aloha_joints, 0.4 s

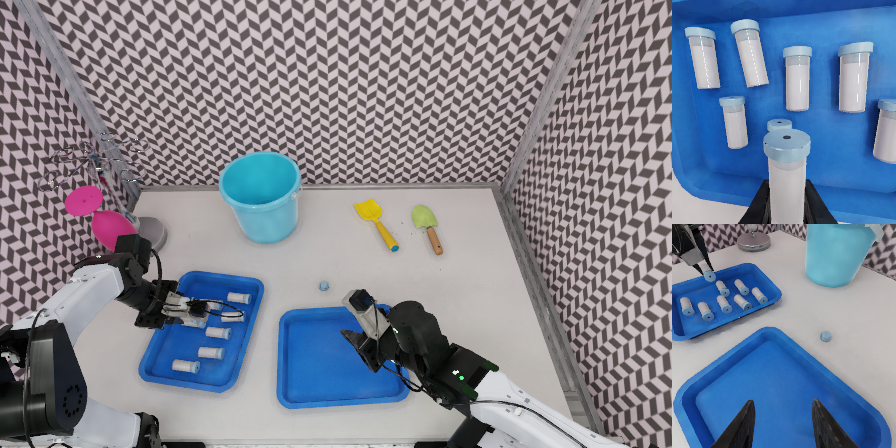R joints 44 47 27 -10 -5 -3, 207 -86 163, 56 66 -51, 76 -64 0, 41. L joints 8 85 56 -53 15 107, 274 298 77, 13 -24 -96, -97 15 -17, 22. Camera -124 -63 881, 64 1 -77, 0 -100 -1
[0.136, 1.490, 0.976, -0.933, 0.254, 1.859, 0.24, 0.760, 0.823, 0.470, -0.170, -0.089, -0.059, 0.44]

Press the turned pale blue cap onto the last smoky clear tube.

[0.172, 1.577, 0.990, -1.041, 0.183, 1.889, 0.18, 0.760, 0.830, 0.484, -0.182, -0.090, -0.061, 0.43]
